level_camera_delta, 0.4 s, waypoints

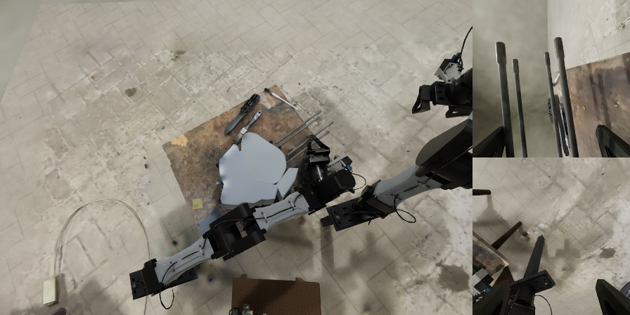R 506 653 353, -2 100 1, 99 2 -17, 88. L 190 788 311, -10 21 97, -1 98 -21, 92. Camera 865, -7 94 33, 100 7 0

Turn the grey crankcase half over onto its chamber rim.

R500500500500500500501 L490442452501497497499
